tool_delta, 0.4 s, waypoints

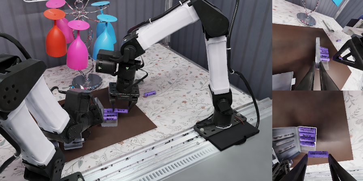R -53 563 770, -14 99 8, 98 14 12, 51. L -146 561 735, 15 44 88, 91 -40 5, 9. Camera 621, 0 54 84, 100 0 0

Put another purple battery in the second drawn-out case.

R485462510502497506495 L500500500500500500495
